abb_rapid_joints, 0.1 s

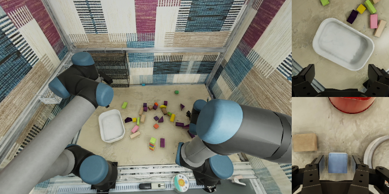R joints -201 -94 155 -165 -97 27, 328 -318 31, 17 -20 -97, -75 -66 0, 44. L joints -205 -117 116 -88 -91 17, 322 298 307, -1 -1 -100, -68 -74 1, 85. Camera -114 59 877, 63 -2 -77, -3 -100 0
T_ROB_R: MoveAbsJ [-201.0,-94.0,155.4,-164.6,-96.9,26.9], vmax, fine, tool0;
T_ROB_R: g_MoveTo 43.6;
T_ROB_L: MoveAbsJ [-205.1,-117.5,116.3,-88.5,-90.5,17.5], vmax, fine, tool0;
T_ROB_L: g_MoveTo 85.0;

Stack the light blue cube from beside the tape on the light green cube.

T_ROB_R: MoveAbsJ [-201.0,-94.4,155.4,-164.2,-96.9,26.9], vmax, fine, tool0;
T_ROB_R: g_MoveTo 40.3;
